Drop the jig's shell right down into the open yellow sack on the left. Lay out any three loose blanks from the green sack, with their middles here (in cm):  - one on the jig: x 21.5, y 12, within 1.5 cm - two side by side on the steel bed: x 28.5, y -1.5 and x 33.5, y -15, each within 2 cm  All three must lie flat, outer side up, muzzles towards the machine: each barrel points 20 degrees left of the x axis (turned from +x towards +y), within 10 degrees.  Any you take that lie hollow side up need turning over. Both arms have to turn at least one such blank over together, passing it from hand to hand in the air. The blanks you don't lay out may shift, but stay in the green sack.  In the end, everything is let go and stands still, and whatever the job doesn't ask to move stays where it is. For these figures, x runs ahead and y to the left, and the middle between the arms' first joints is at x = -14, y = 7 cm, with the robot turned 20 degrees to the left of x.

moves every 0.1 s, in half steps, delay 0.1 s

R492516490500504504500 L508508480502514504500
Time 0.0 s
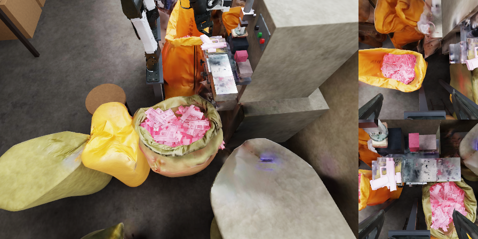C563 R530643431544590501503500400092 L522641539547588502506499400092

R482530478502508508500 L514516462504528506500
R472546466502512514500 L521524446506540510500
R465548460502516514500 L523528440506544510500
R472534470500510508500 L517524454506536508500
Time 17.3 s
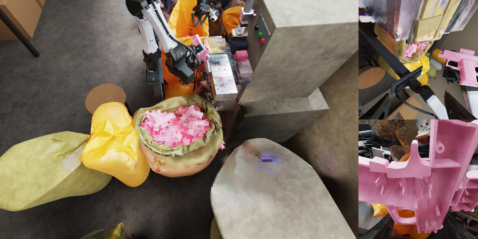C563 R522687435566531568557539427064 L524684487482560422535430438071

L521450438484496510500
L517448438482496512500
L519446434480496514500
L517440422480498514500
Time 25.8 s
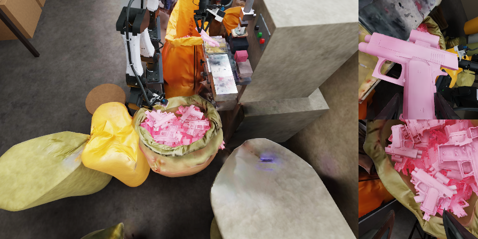C563 R466734387539592501455520413065 L528677466494573431437444446046

R434570531506528538500 L529520546511520454490
R446554531508522532500 L524516538508516464490
R447550541512526530500 L526518538510518462490
R441552541508532532500 L530520538513520456490
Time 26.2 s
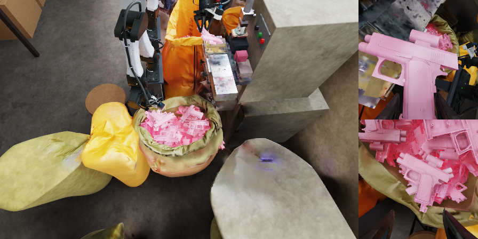C563 R460741389527596494444511418065 L531679470502575434426457449046

R456560537510526526500 L531522542515522450490
R476560534514516518500 L531522542517524448490
R488552522512508512500 L530520534517524448490
R492544516510504510500 L530520530517524448490
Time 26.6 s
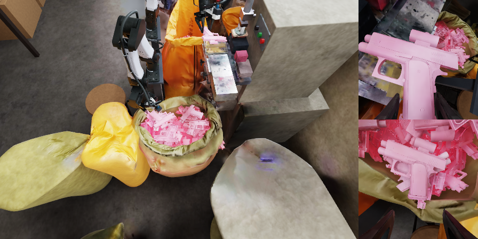C563 R455750391517598491433505426065 L536683474515577438412482456046

R494532516510502508500 L520524524514518464490
R492524514508500508500 L512526520510510480490
R490516508506500508500 L508526516506506490490
R490514506504498508500 L508520514504502494490
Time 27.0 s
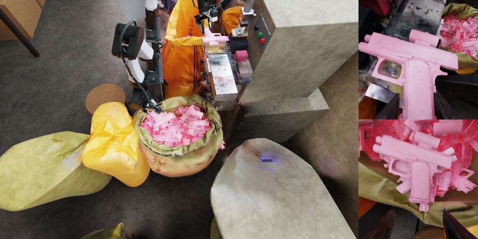C563 R455753392517598493432507427065 L537686476521577440408496462046

R490512506504498508500 L508518512
R490510504504498508500 L508520512
R490510506504498508500 L506524512
R490510506504498508500 L506520512
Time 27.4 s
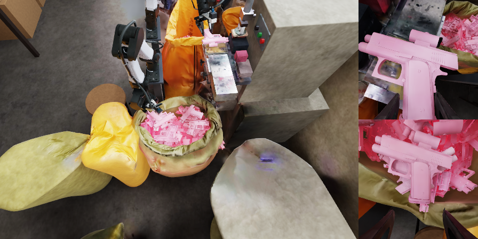C563 R455753392517598493432507427065 L537689476522577441408498462046

R490510506504498508500 L508518512
R490510506504498508500 L508516510
R490510506504498508500 L508516510
R490508506504498506500 L506516510
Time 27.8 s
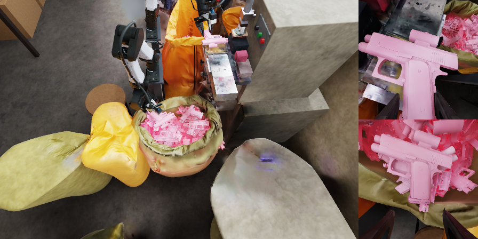C563 R455754392516598494432507427065 L537689476523577441407498462046

R492504502 L508514510
R494502498 L508514510
R496500496 L508514510
R496500496 L508514510
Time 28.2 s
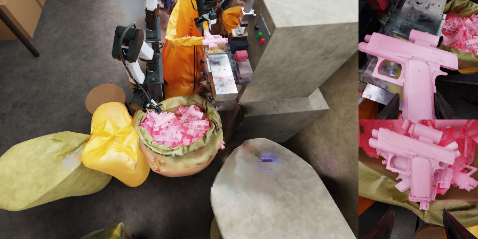C563 R454754393515599495432507427065 L537690476523577441408498462046

R496500496 L508514510
R496500496 L504514510
R496500496 L502512506
R496500496 L502506502
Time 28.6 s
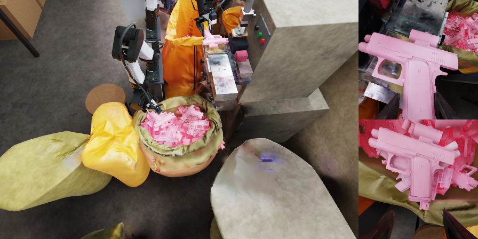C563 R454754393514599495432506427065 L538691477523577441407499462046

R498500496 L502504502
L502504502
hold
hold
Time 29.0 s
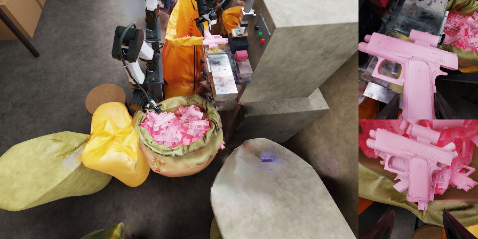C563 R454754392514599495432506427065 L538691477523578441407499462046

hold
hold
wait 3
R506514496500500502500 L500508498502502500490
R510530492500500504500 L500516496504504502490
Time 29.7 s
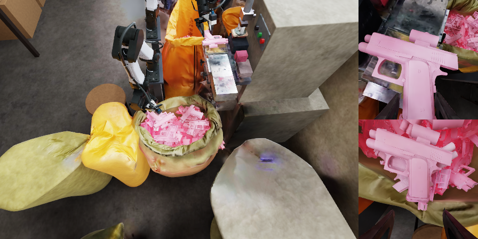C563 R454755392514599495433506426065 L538692478523578441407499462046

R516542488502502506500 L498524496506506502490
R518544486502506506500 L498526494506506502490
R516544488502508506500 L498520494
R512540492502508506500 L498516494
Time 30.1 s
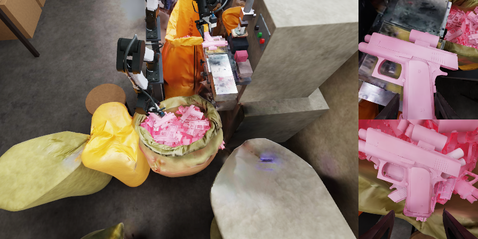C563 R457761390511599495435504424065 L538695478521579443407498463046

R506530496500508504500 L496510494502502500519
R502522498500508502500 L494506494502502500519
R498512500500508500460 L494504496500502500515
R500506500500506500460 L494504496
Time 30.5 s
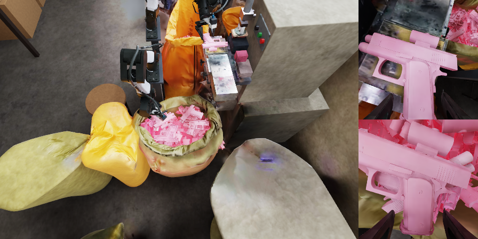C563 R458767390510599496434503425047 L539696478521579443407499464064

R500500498498506500472 L492504494
R500500498500506500472 L492504494
R500500498500506500472 L492502494
R500500500 L492490494
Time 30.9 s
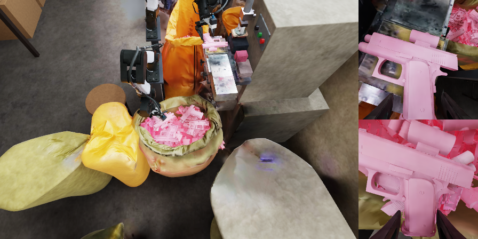C563 R458767389509599496434503425047 L539697478521579443407499464064

L492476494
L494446492
L502414490
R500494500 L502396504498504490500
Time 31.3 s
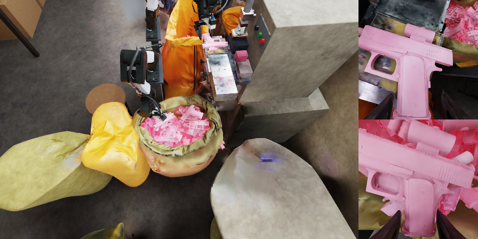C563 R458767389509599496433503426047 L536695479516582445407494464064

R500486500 L494394520496504488500
R500472500 L481408542496506486500
R500456496 L479420554494506486500
R498458492 L484436538494508486500
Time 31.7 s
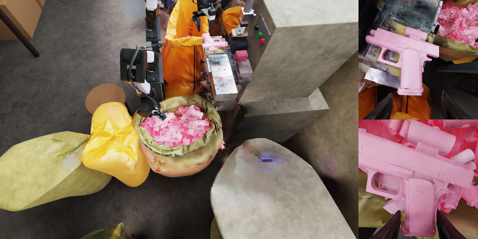C563 R458765390509600497432504427047 L533686485515583446407493463064

R506452494496506500490 L480444538494508486500
R512444502502510498490 L471446546494508488500
R514448500500510498490 L473450542494506488500
R524440486498514498490 L469456544492506486500
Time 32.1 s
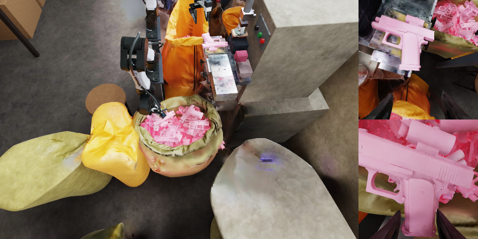C563 R459758390510600498431505428047 L529681494516583446407494463064

R536432490500518496490 L461464548492506488500
R532442484498516496490 L466472538494506490500
R538442472494518496490 L468476528494508490500
R548440475498518494490 L468480524494506492500
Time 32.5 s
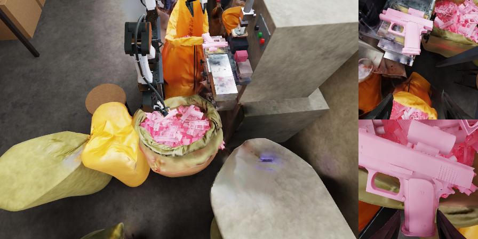C563 R463749390510600501427508433047 L525677504519581445407497463064

R552434467496518494490 L466482526494504494500
R557432457492520494490 L472482516496504492500
R563430461494520492490 L478482508496506494500
R568428465494522492490 L480482504496506496500
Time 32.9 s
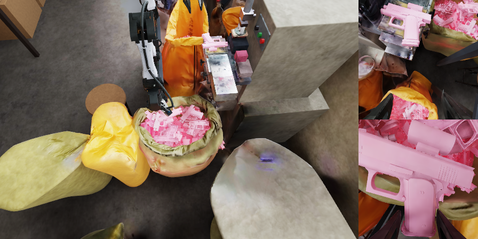C563 R471739387509600503423509437047 L521676509520581445407498463064

R550446469492518492490 L486482500496504496500
R552444473492520492490 L492482498496504494500
R556440481498520494490 L492480498494502494500
R568428475496520494490 L490480498494502494500
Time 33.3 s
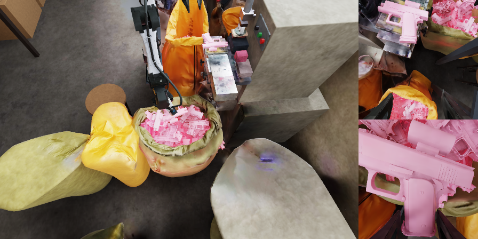C563 R479732386509600503419509442047 L520676510519581445407498464064

R554440469492518494490 L492480496494502494500
R554440475492518494490 L492480492496502496500
R556436485494520496490 L494480490496502496500
R568426483494520496490 L494480490496502496500
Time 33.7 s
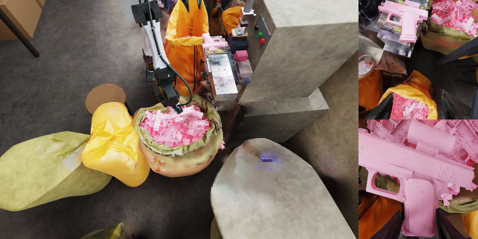C563 R488724384510600503416510447047 L519676511519581444407498464064

R552438479490518496490 L496480490496502496500
R552440481490520498490 L496480492496502496500
R554436489492520500490 L496480492496500496500
R568426487490520500490 L498480492496500494500
